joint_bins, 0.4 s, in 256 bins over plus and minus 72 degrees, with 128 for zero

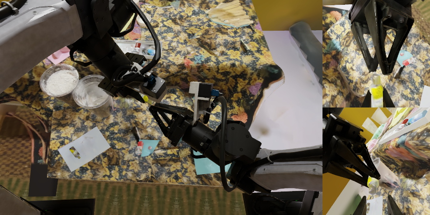R joints 56 102 23 77 4 50, 248 35 137, 62 78 -3, 49 -42 -76, 26. L joints -28 109 96 -78 31 101, 276 69 151, -24 -45 -86, -80 60 -9, 13. Camera 71 40 562, 39 -3 -92, -3 -100 2

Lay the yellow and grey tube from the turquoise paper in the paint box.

129 121 120 126 129 127 73 131 139 147 123 129 119 26
